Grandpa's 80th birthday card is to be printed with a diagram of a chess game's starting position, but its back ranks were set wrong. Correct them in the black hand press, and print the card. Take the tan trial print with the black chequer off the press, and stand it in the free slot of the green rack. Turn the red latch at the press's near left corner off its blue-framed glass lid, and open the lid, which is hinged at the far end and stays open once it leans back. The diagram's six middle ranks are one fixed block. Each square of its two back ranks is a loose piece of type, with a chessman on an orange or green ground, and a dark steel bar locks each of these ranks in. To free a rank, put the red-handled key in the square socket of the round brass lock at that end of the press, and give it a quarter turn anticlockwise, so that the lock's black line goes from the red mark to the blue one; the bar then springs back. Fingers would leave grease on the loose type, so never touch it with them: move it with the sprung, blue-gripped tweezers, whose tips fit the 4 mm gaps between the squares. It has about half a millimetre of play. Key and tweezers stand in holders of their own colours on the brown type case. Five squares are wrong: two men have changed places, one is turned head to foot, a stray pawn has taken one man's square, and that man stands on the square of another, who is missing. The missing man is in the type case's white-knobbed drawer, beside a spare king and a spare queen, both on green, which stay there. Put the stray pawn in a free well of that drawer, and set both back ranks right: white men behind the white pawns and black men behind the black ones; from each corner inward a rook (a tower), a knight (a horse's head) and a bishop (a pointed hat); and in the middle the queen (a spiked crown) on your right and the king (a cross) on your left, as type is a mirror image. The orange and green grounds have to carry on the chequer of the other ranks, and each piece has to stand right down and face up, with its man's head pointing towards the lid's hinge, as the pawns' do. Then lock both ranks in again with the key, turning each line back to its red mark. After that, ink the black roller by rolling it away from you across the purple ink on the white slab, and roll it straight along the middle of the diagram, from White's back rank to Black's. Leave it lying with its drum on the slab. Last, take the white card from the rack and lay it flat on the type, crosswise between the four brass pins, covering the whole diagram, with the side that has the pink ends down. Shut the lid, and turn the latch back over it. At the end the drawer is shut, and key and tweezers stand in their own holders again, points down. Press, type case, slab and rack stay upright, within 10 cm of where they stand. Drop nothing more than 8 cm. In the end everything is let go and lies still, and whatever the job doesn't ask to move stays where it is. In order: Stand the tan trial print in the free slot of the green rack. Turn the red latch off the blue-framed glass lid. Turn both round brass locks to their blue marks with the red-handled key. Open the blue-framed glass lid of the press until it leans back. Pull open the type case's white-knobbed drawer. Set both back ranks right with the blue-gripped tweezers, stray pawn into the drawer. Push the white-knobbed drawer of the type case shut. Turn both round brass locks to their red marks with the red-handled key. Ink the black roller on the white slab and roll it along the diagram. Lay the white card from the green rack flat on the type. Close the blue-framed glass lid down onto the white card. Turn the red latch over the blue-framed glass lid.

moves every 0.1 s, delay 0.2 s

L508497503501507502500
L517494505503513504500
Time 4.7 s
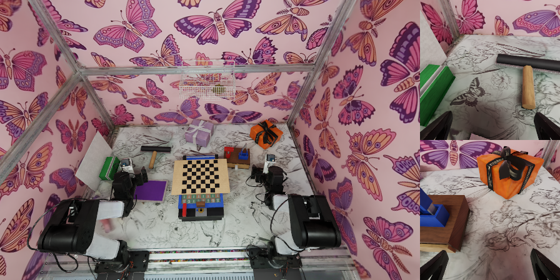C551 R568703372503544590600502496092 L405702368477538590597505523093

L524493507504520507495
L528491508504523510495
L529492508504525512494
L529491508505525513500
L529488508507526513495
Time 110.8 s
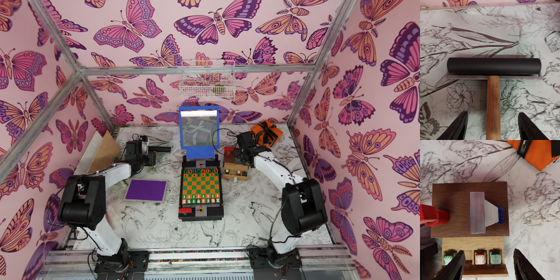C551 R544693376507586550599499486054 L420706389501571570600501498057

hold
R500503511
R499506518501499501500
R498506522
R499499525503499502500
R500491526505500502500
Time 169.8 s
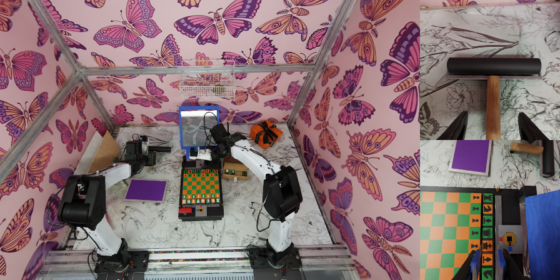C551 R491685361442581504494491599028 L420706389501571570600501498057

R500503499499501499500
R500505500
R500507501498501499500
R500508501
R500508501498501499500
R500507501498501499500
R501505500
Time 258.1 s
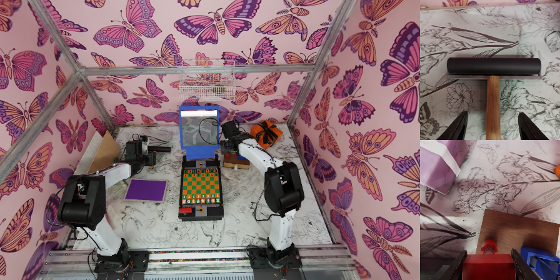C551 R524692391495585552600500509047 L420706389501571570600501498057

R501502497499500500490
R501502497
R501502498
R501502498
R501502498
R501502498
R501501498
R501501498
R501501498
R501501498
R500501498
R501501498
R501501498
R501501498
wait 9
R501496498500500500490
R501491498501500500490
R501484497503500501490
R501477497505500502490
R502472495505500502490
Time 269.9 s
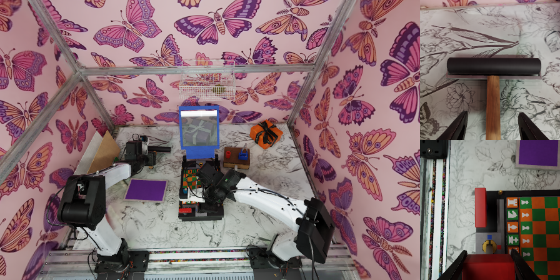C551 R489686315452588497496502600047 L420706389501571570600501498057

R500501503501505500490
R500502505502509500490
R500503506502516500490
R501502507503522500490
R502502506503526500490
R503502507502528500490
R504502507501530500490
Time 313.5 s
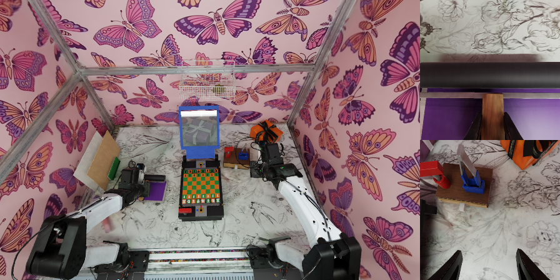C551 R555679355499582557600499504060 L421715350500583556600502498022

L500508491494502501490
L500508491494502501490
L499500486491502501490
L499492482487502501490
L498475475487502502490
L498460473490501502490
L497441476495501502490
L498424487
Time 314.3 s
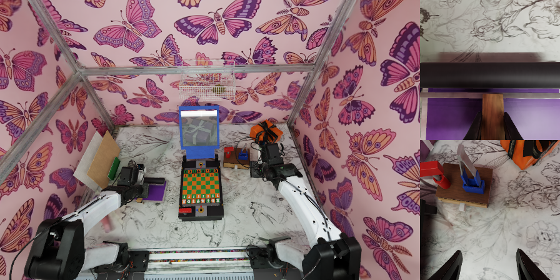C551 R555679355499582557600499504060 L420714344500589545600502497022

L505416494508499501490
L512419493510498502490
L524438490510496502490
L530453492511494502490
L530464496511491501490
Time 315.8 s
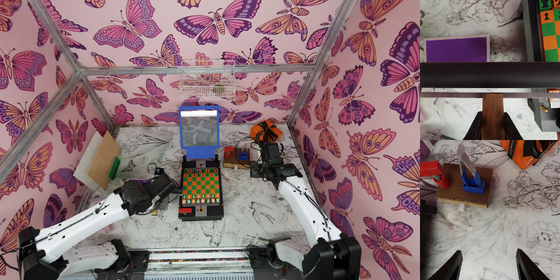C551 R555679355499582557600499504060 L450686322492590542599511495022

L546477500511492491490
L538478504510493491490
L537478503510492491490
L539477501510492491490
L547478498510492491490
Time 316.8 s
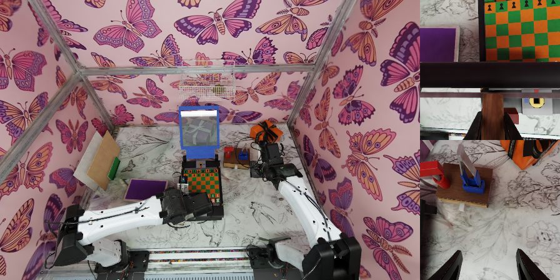C551 R555679355499582557600499504060 L475685314490589544599510503022

L534486502508495490490
L529487504508496490490
L527488504508497491490
L527488505507497490490
L525486506507498490490
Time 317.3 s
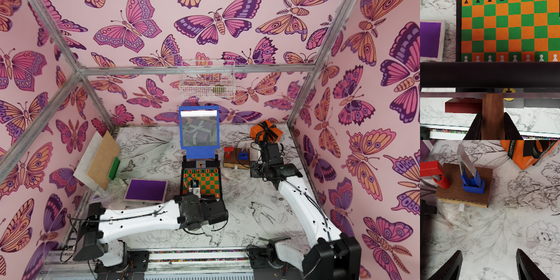C551 R555679355499582557600499504060 L486687311490589545599508506022

L521487506507498490490
L518488506507498490490
L517490505507499491490
L515493505507499492490
L514496504507499493490
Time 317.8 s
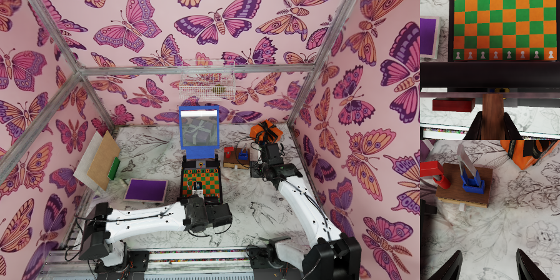C551 R555679355499582557600499504060 L488688310490589545599508507022

L513495505507499493490
L514492506507499492490
L514489508507499492490
L514487508507499492490
L514487508507499492490
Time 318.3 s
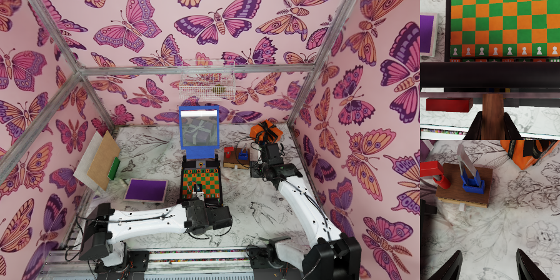C551 R555679355499582557600499504060 L488690310490589545599508507022

L514487508507499492490
L512487506506499493490
L510489505504499494490
L507490503503499495490
L504493502502500497490
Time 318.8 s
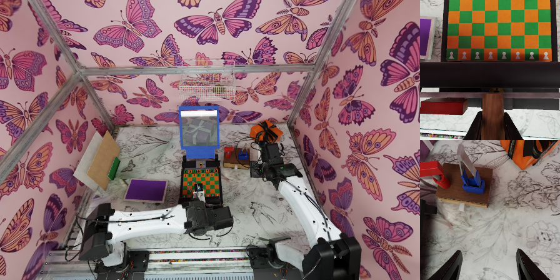C551 R555679355499582557600499504060 L491689311493587548600504507022

L501496501
L500497500
L500497499
L500497499
L500497499
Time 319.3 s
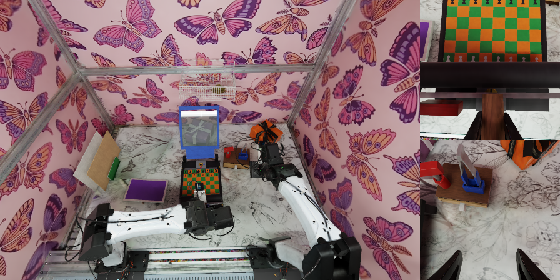C551 R555679355499582557600499504060 L492688312495586550600501508022

L499498499
hold
hold
hold
hold
hold
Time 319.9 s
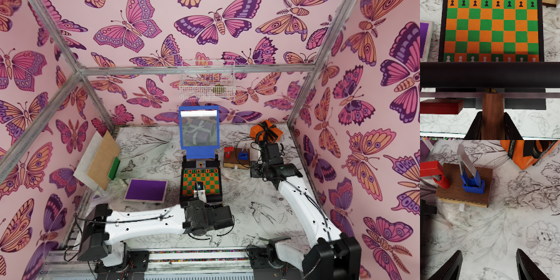C551 R555679355499582557600499504060 L492687312496586551600500508022

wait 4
L498507498498501501490
L498512497497502501490
L498512496497502501490
L499514496497502500490
L501513497497501499490
L501514496497501499490
L502512497497501499490
L502512497
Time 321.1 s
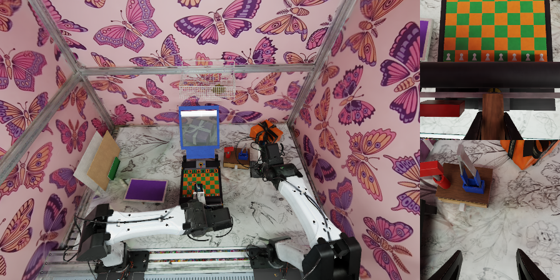C551 R555679355499582557600499504060 L491690311495587550600502507022

L502513498
L502514498
L502513498
L502511498
L501510498
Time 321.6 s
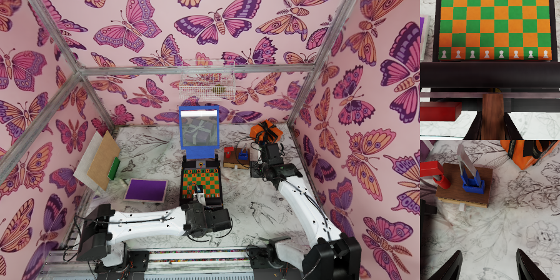C551 R555679355499582557600499504060 L491693311495587550600502506022

L501510498
L501510497
L501510497
L500510497497500500490
L500509496496500500490
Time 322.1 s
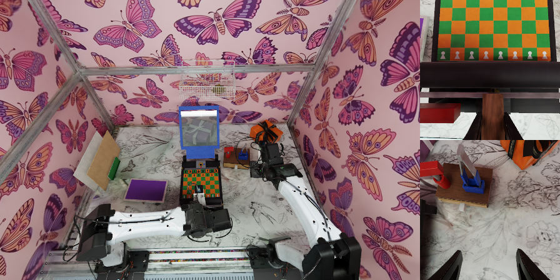C551 R555679355499582557600499504060 L491693311496586550600501506022

L501508495496500500490
L501508494496500501490
L500508494496500501490
L499508504496500501490
L499508513496500501490
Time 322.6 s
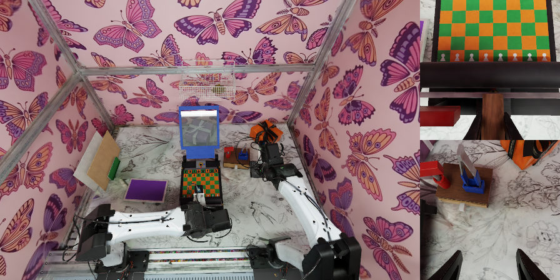C551 R555679355499582557600499504060 L491693312496586552600501506022

L500508520496500501490
L500508524496500501490
L501508524496501501490
L501507525496500501490
L502507525496500501490
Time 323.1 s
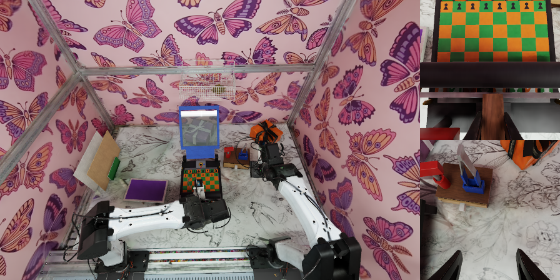C551 R555679355499582557600499504060 L491693319497585552600501505022

L502507525496500501490
L501507525496500501490
L501507526496500501490
L501507526496500501490
L501507526497501501490
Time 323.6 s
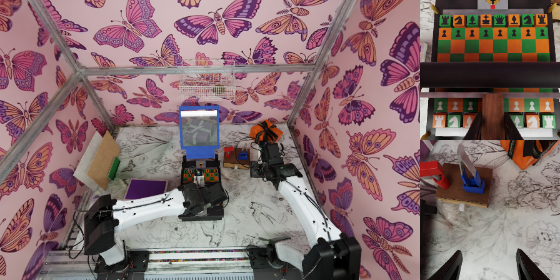C551 R555679355499582557600499504060 L490693330497586552600501505022

L501507526497501501490
L501507526497501501490
L502507518497500501490
L501508516497500502490
L500508514496500502490
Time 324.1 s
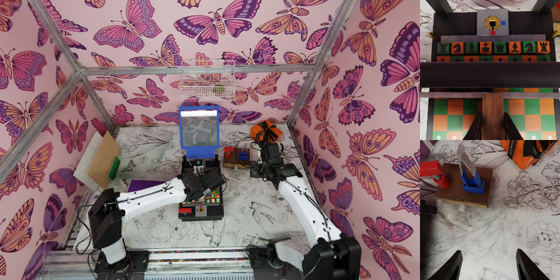C551 R555679355499582557600499504060 L490693341497586551600501505022

L500507515496500501490
L500507511497500501490
L501508509497500501490
L501508509497499501490
L501507510497499501490
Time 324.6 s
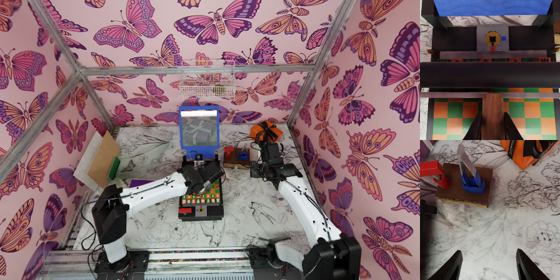C551 R555679355499582557600499504060 L490693346497586551600501505022

L500507510497499501490
L500507509497500501490
L500508508497500502490
L501507506497500502490
L501508503497499501490
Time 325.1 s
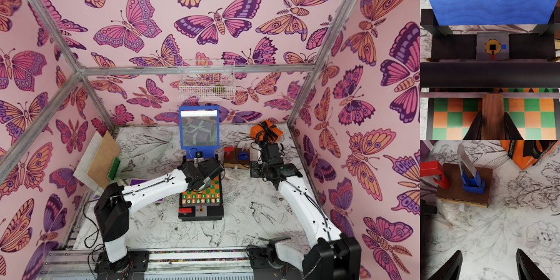C551 R555679355499582557600499504060 L490693350497586551600501505022

L500508501497500501490
L500508500497500501490
L500508500497500501490
L500508500497500501490
L500508500497500501490
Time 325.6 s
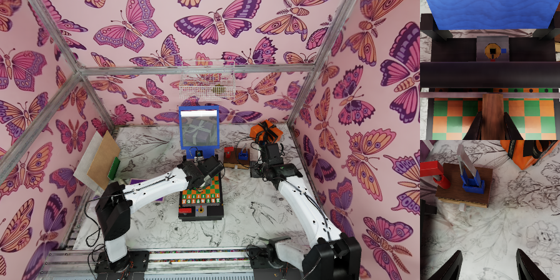C551 R555679355499582557600499504060 L490693351496586551600501505022

L501507499497500501490
L501507498497500501490
L500507497497500501490
L500507497497500501490
L500507497497500501490
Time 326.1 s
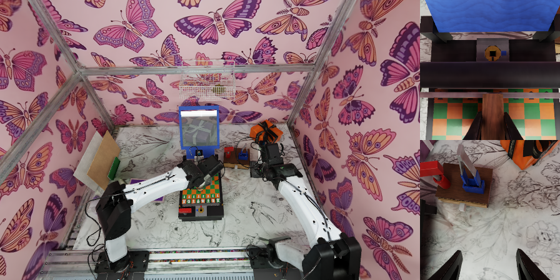C551 R555679355499582557600499504060 L490693352496586551600501505022

L497497495496500503490
L494487494495500504490
L497477484496500503490
L497467477500500502490
L482466478504500501490
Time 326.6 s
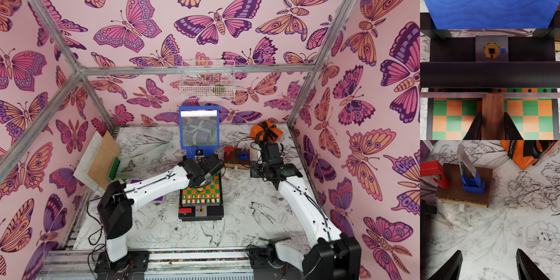C551 R555679355499582557600499504060 L490692351496588548600501505022

L469463480507500498490
L468464490509499497490
L463466501510499497490
L461473511511499497490
L456482512510500498490
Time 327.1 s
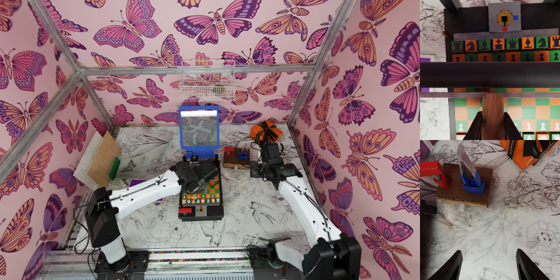C551 R555679355499582557600499504060 L484688339497591540600502502022

L455480512511501498490
L458477513512503497490
L459477513512503498490
L458478513512503499490
L457480512511504499490
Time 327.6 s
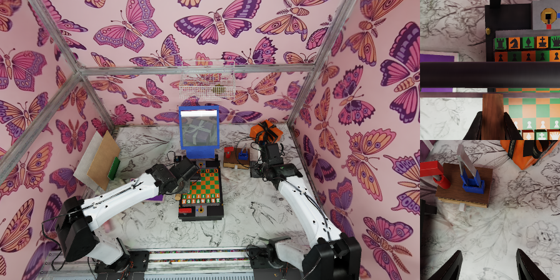C551 R555679355499582557600499504060 L466689338498592539600501503022

L458481512511504500490
L457481512511504500490
L457482512512505500490
L458483512512505500490
L457482514514505501490
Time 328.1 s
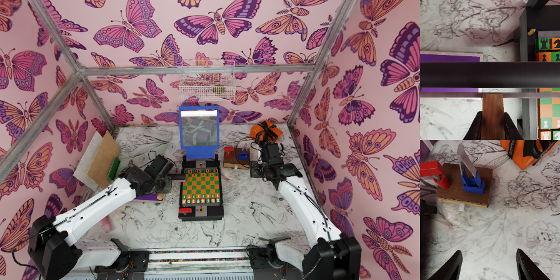C551 R555679355499582557600499504060 L449689338501592539600499501022

L458481517516505501490
L460482519516505502490
L462490521521505503490
L465497524525505504490
L469499524526504504490
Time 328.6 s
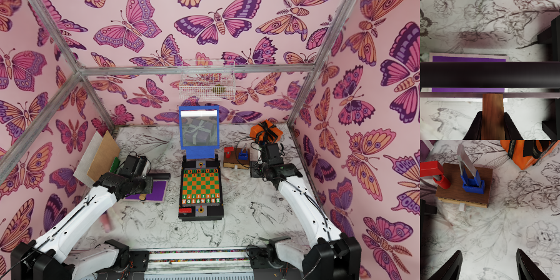C551 R555679355499582557600499504060 L433689339504591542600496500022

L479502528530502504490
L487504531534501504490
L491503529532500504490
L491500528530498504490
L492493530530498503490
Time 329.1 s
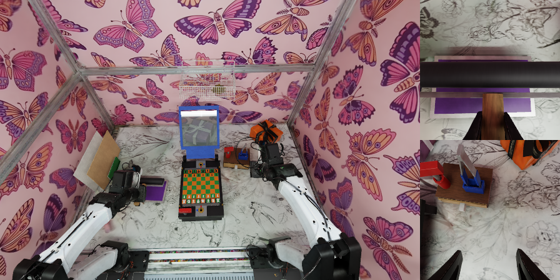C551 R555679355499582557600499504060 L423705338506584555600496495022

L492493527528497503490
L492489525524496503490
L492485524520496504490
L492483522516496504490
L491486517512496504490
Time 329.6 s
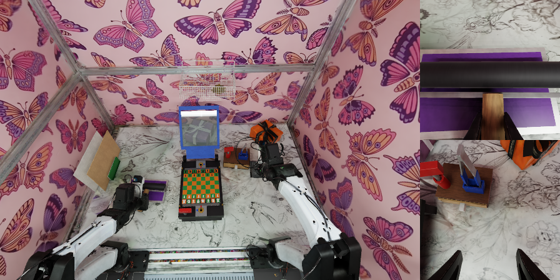C551 R555679355499582557600499504060 L423716339507575565600497493022

L491489513510496504490
L490491510508496504490
L490493508506496504490
L490496506505496504490
L490498504504495504490
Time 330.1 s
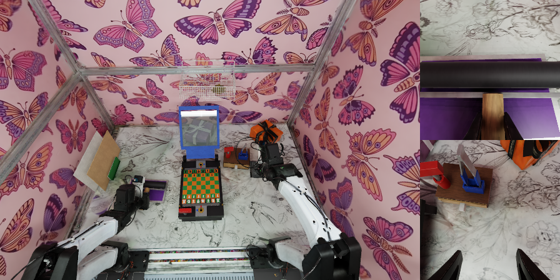C551 R555679355499582557600499504060 L423717341507572569600498493022

L490499503503495504490
L490498502502495504490
L490498501502495504490
L490498500502495504490
L489498500502495504490
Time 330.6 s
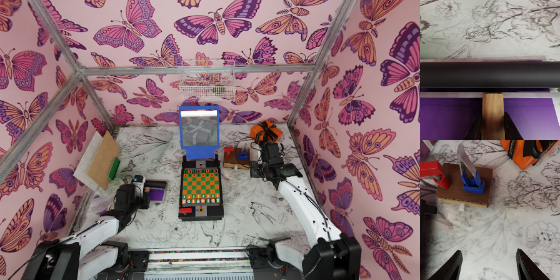C551 R555679355499582557600499504060 L423717342507571570600498492022

L490498500502495504490
L490498500501496504490
L491498501501496504490
L493497502501496503490
L495497502502497501490
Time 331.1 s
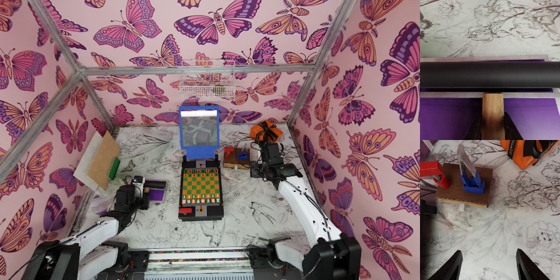C551 R555679355499582557600499504060 L422717341505571570600500493022

L498496503
L499496503
L500497503
L500497503
L500497503
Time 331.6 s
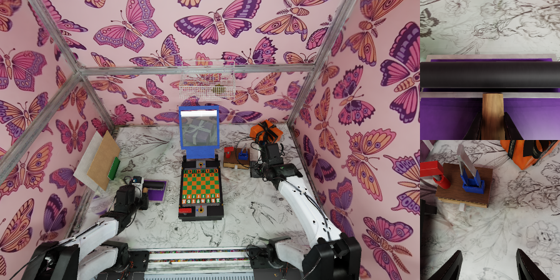C551 R555679355499582557600499504060 L421717341502571570600501496022

L501497503
L501497503
L501497503
L501497503
L502497502
L502497502
L502497502
L502497502
L502498502
L502498502
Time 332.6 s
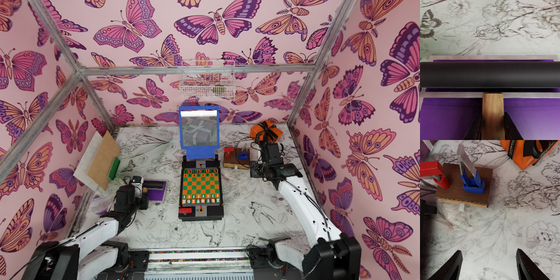C551 R555679355499582557600499504060 L420717341501571571600502497022

L501499501
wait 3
L501501501
L501501502
L501503501
L501504501
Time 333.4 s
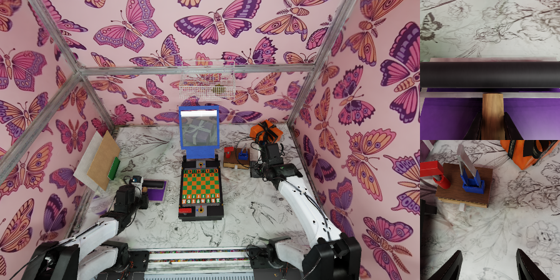C551 R555679355499582557600499504060 L420717342501570572600502497022

L500506500
L500508498
L500507498
L500505498
L500505497
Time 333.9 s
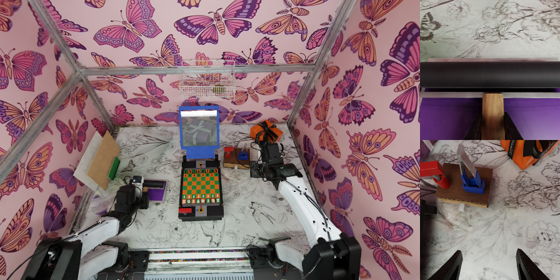C551 R555679355499582557600499504060 L420718342501569572600501497022

L500505497
L500505497
L500505497
L500505497
L500505496
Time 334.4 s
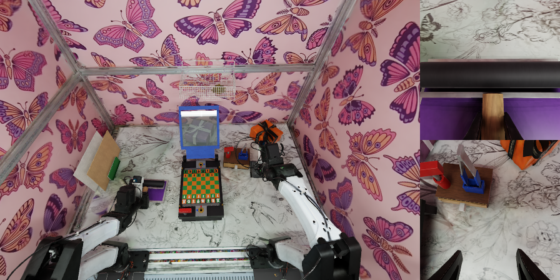C551 R555679355499582557600499504060 L420718343501569573600501497022

L500505496
L500504496
L500504496
L500504496
L500504496
L500504496
L500504496
L500500500500500500490
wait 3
L500500500500500500529
L500500500500500500529
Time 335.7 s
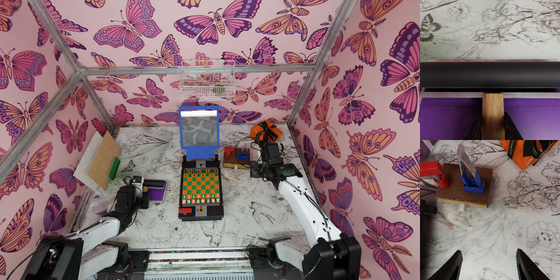C551 R555679355499582557600499504060 L420718343501568573600501497022

L500498502501500500519
L500497503
L500497502
L500497502
L500498502
L500498502
L500497502
L500498502
L500498502
L500498502
L500498502
L500498502
L500498502
L500498502
L500498502
L500498502
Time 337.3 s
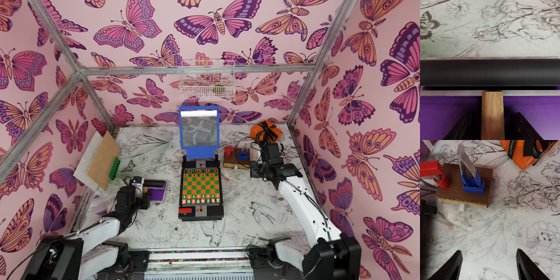C551 R555679355499582557600499504060 L421718342501569572600501497049

L500499501
hold
L501493492497501499500
L503488482494502498500
L495482483496505494500
L486482487498507490500
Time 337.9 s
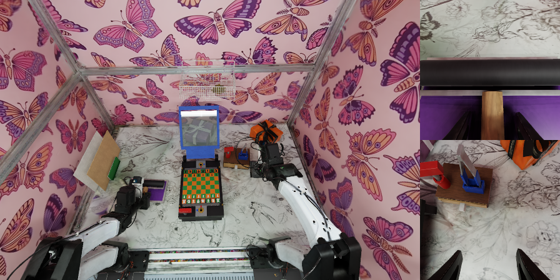C551 R555679355499582557600499504060 L421717342502569572600501496049

L473492489499506491500
L473496490501508492500
L474493494505509493500
L485492497506510495500
L485486500509509496493
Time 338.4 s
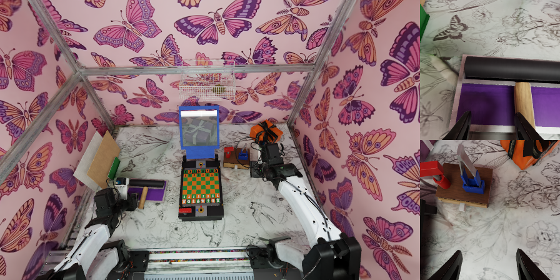C551 R555679355499582557600499504060 L407712338505567574600493501049

L482479502513508497493
L471473503516505498500
L479474505515506500500
L474466506519506502500
L465458506523505504500
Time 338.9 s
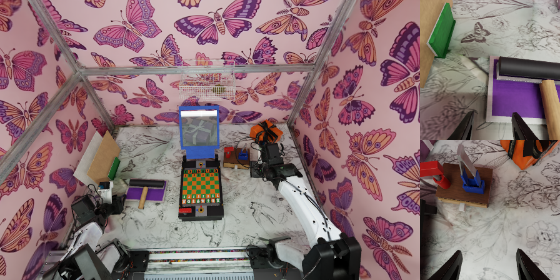C551 R555679355499582557600499504060 L394709335506560580599487502043

L457456504524503505495
L461457504522504507495
L468460504520505508500
L481470504515506506500
L481472503513505506500
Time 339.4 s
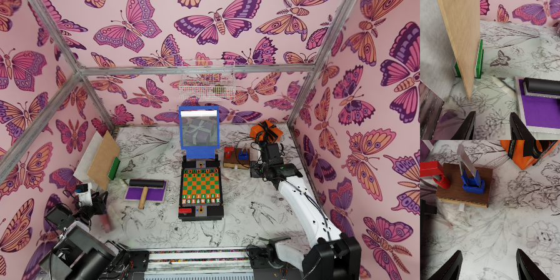C551 R555679355499582557600499504060 L377699335501542591600491503039

L480474502512504506500
L476474501511502505500
L478477501510502505500
L484480502508503504500
L487484501506502503500
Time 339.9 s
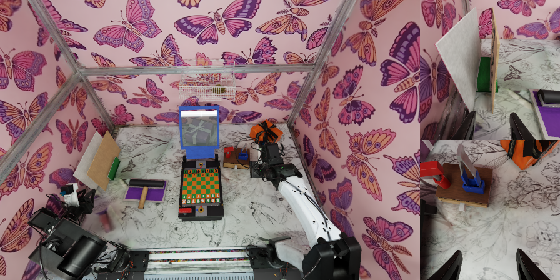C551 R555679355499582557600499504060 L368692335498531595600497503039

L489486501505502501500
L490488500504501501500
L491490500504501500500
L492491500504501499500
L492491501503501499500
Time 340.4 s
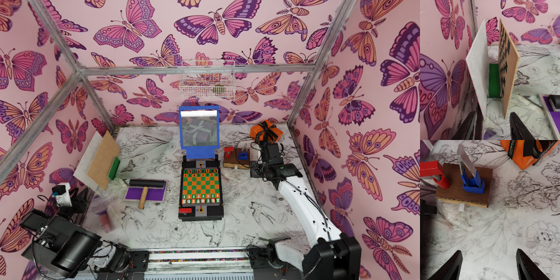C551 R555679355499582557600499504060 L361689335496525597600502504039

L491491501503501498500
L493491501503501499500
L496493500503502498500
L499494500502502498500
L500493501502502498500
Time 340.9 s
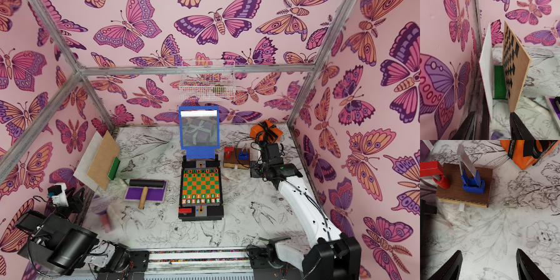C551 R555679355499582557600499504060 L358688335495524597600503505039

L500493501502502498500
L501494501502502498500
L501495500
L501498500
hold
